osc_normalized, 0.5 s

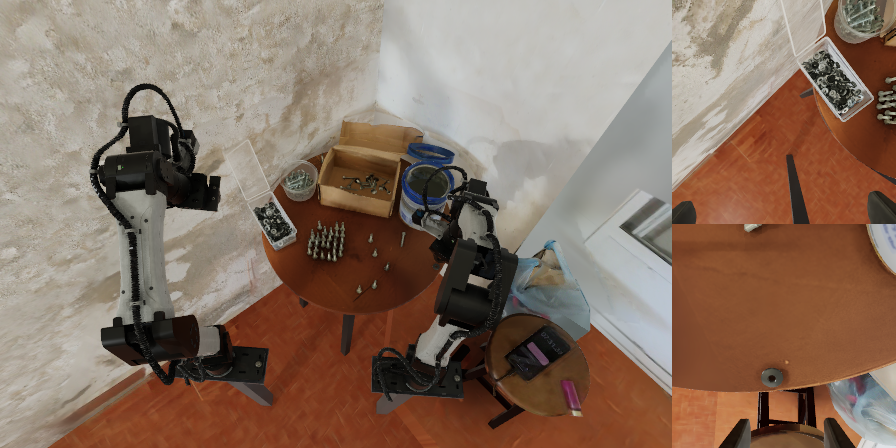R 298 -296 65, 7 6 -100, 80 -60 2, 40. L 272 273 307, 44 0 -90, -1 -100 -1, 94. Camera -167 -43 999, 49 3 -87, 7 -100 1

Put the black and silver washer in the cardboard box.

[0.000, -0.002, -0.003, -0.006, 0.001, 0.001, 0.15, 0.000, 0.000, 0.000, 0.000, 0.000, 0.000, -1.00]
